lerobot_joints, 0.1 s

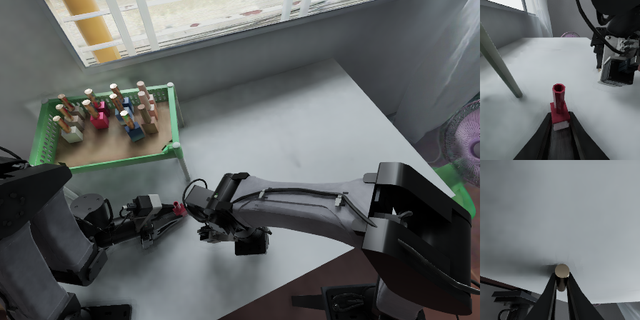R joints 61 112 72 -64 9 -26, 156 -70 15, 0 -29 -96, 100 -4 1, 15. L joints -11 118 5 86 54 22, 223 128 23, 34 -90 -28, -94 -35 0, 25. Camera 32 -2 622, 48 -6 -87, -7 -100 3
{"right_j1.pos": 61.0, "right_j2.pos": 112.4, "right_j3.pos": 72.2, "right_j4.pos": -64.1, "right_j5.pos": 9.0, "right_j6.pos": -25.6, "right_grip.pos": 16, "left_j1.pos": -11.5, "left_j2.pos": 117.9, "left_j3.pos": 5.4, "left_j4.pos": 85.9, "left_j5.pos": 54.2, "left_j6.pos": 22.3, "left_grip.pos": 27}

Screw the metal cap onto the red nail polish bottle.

{"right_j1.pos": 59.8, "right_j2.pos": 102.3, "right_j3.pos": 69.1, "right_j4.pos": -63.9, "right_j5.pos": 5.8, "right_j6.pos": -29.1, "right_grip.pos": 0, "left_j1.pos": -12.1, "left_j2.pos": 108.1, "left_j3.pos": 5.6, "left_j4.pos": 75.3, "left_j5.pos": 54.9, "left_j6.pos": 22.9, "left_grip.pos": 0}
